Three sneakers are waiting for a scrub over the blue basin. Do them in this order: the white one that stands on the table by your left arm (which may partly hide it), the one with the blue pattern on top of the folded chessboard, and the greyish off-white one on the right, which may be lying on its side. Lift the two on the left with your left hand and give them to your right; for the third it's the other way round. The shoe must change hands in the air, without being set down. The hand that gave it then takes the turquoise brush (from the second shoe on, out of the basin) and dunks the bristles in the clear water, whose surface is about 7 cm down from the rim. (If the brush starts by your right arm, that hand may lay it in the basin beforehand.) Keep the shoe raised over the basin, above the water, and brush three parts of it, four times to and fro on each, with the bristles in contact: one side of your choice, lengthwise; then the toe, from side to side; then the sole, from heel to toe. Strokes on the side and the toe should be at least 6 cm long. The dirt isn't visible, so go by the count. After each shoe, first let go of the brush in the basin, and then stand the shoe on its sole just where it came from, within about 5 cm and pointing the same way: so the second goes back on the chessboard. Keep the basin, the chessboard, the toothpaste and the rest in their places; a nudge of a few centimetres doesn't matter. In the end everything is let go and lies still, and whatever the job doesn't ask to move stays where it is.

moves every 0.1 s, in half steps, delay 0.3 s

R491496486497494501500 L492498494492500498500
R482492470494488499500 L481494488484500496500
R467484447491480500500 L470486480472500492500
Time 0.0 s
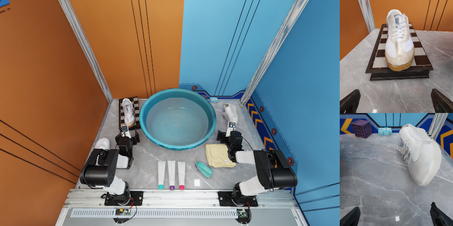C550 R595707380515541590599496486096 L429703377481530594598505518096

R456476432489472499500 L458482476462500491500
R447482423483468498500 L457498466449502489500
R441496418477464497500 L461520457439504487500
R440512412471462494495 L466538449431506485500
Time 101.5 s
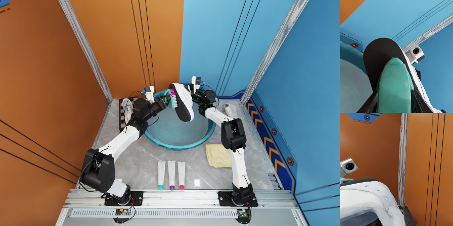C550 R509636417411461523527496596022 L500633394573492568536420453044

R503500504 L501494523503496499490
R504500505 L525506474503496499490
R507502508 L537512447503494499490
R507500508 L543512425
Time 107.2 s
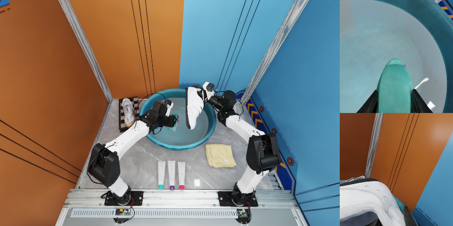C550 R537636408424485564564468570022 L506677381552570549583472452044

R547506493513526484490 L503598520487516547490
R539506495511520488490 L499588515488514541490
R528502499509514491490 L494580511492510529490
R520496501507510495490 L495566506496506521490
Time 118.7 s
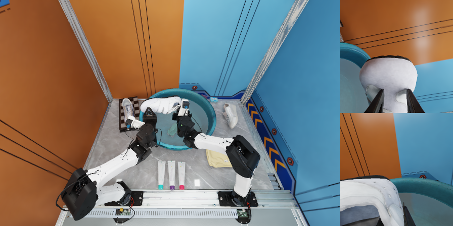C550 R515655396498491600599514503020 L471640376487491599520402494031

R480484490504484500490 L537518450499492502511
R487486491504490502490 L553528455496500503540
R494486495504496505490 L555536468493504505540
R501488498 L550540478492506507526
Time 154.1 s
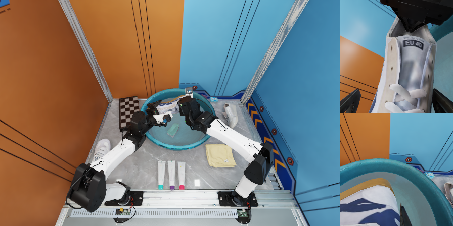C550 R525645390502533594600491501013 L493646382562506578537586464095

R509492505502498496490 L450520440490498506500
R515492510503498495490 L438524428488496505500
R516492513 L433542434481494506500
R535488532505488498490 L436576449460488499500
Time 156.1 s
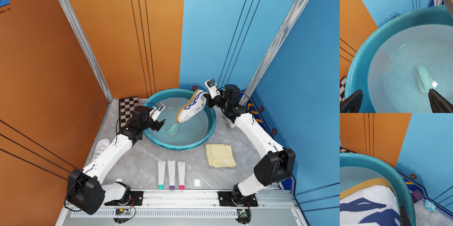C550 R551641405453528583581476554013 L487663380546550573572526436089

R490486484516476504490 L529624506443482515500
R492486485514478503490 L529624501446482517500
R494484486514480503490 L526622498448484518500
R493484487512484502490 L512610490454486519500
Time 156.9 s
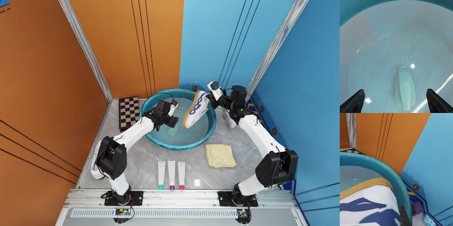C550 R551639403440520577570468563013 L504681388540574555579502439084

R496494491504492505490 L492586480469492520500
R496494491503492504490 L488582480471494521500
R497496492503492504490 L486578479473494522500
R499498493503492504490 L486578479473496522500
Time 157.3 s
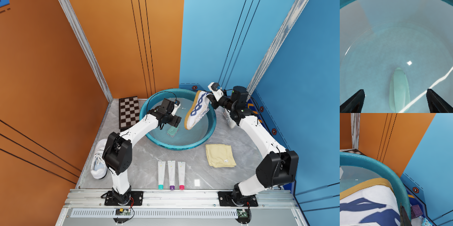C550 R551639402437518576568465564013 L508685390539577550581498441084

R499498493503492504490 L486578479473496522500
R497498494501494503490 L484578478474496520500
R496498495 L479574476476496521500
R496498495 L475570474478498520500
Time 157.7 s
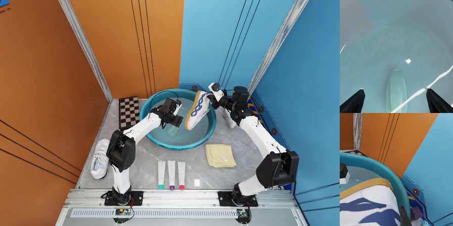C550 R552639402436516575567464565013 L510686390538579548581497442084

R497500496 L475566474479498518500
L476564476481498519500
L474564475481498519500
L476560476482498518500
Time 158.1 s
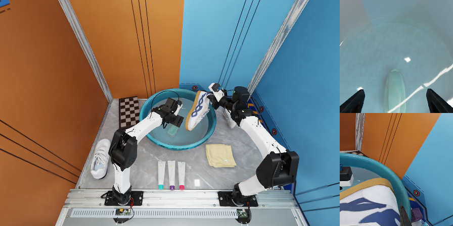C550 R551638401434515574566464566013 L510688390537580547582496443084

L482546479485500515500
L486528484491500509500
L492516489495502506500
L495508493
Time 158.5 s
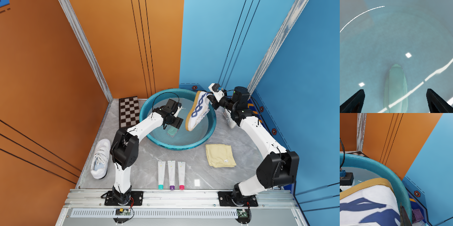C550 R551638401434515573565464567013 L508694389532585542583497444084

L499504497
hold
hold
hold
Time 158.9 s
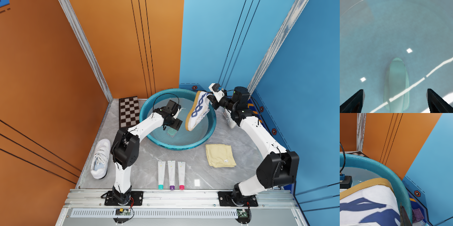C550 R551638401434515573566465567013 L507695387529587540583498444084

hold
L504514502
L506530501
L506548501
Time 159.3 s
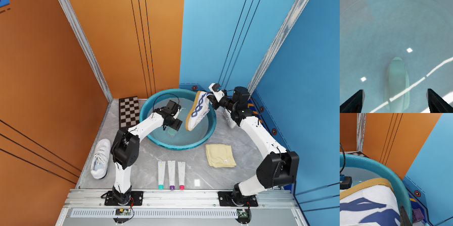C550 R551638401434515573566465567013 L507696387529587539582498443084

L508554506504502497500
L510552512505502496500
L511544517507502495500
L513536518508500493500
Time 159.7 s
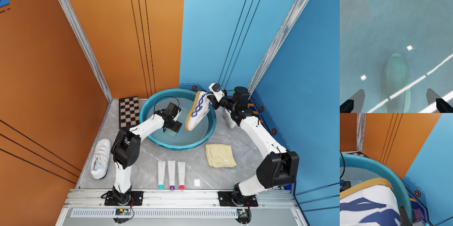C550 R551638401434515573566465567013 L506703385528589537582498443084

L511532517508500493500
L512516515508500493500
L512502515505500494500
L512492515505500494500
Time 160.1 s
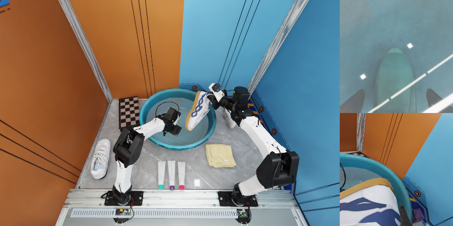C550 R551638401434515573566465567013 L506712385528589537582498443084

L511490514505500494500
L509486514505500494500
L510484512505500494500
L509486509505500496460
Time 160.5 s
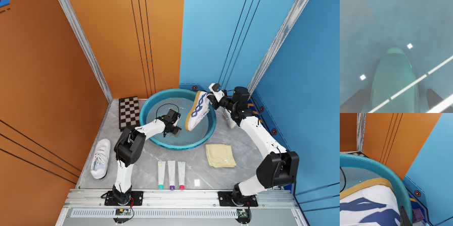C550 R551638401434515573566465567013 L506714385528588537582498443084

L507486508504500497460
L507486508502500496460
L507486508502500496460
L507486508502500496460
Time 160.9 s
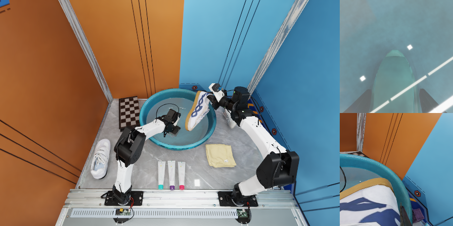C550 R551638401434515573566465567013 L507714386529588538582498442047

L507486508503500495460
L505486507502500496460
L505488507
L503458504
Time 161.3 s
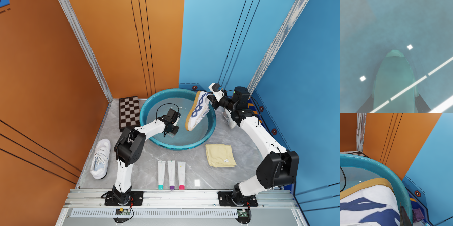C550 R551638401434515573566465567013 L507713386529588538582498443044

L500434500
L496414495
L494420490
L490410484
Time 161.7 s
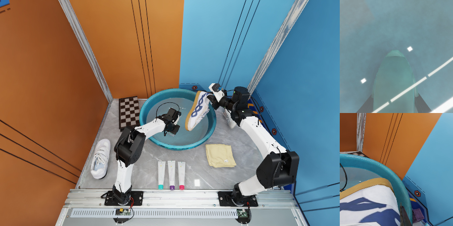C550 R551638401434515573566465567013 L508710387529587539582498442044

L486400479501498498490
L487384482
L488396485
L486412484
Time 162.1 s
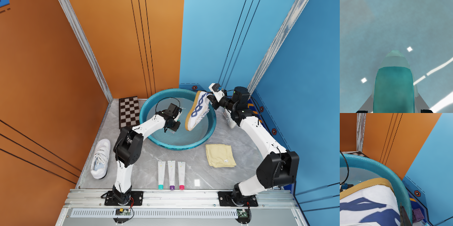C550 R551638401434515573566465567013 L508701387528588538582498442044

L486434479
L487484482
L489524486
L490554488
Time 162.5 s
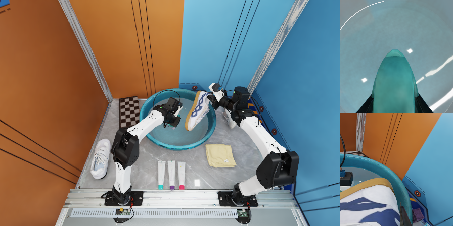C550 R551638401434515573566465567013 L508689387529587539582498442044

L495554493
L501534503508498493490
L508474511512498490490
L506432510511498492490
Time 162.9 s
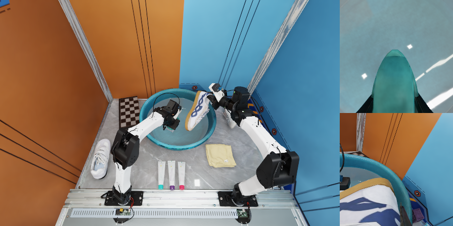C550 R551638401434515573566465567013 L505699384526590535582498443044

R495498504 L498400504512498490490
R489496508 L489380499513498489490
R485494512501498503490 L478380486510498489490
R486492513 L474404484507498490490
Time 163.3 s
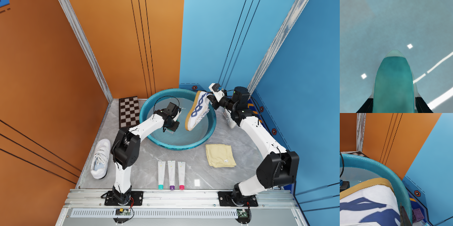C550 R551638401434515573566465567013 L507696386529588538582498442044

R480492517502496501490 L468404483508496488490
R471492521502494501490 L461408480509496487490
R466492523504492500490 L462406478510496485490
R459494522504490500490 L460392477515496481490
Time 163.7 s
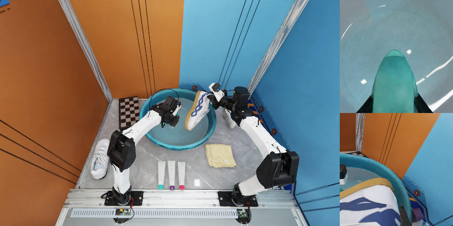C550 R551638402434515574566465566013 L505683385532585542582497443044

R458496521505488498490 L459388474516498477490
R461492518508490497490 L467410476514498482490
R457492518511488497490 L469416473512498481490
R451492517513486496490 L471422469512500481490
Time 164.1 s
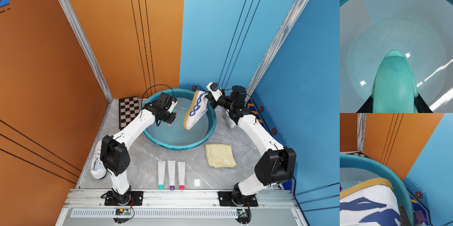C550 R548639404433516572565466568013 L500670383537580547583494444044

R458488516513488497490 L475440474508500484490
R451490517515488497490 L473428470512498481490
R444492516515486497490 L475420465514498478490
R450488514515488497490 L480436469512500481490
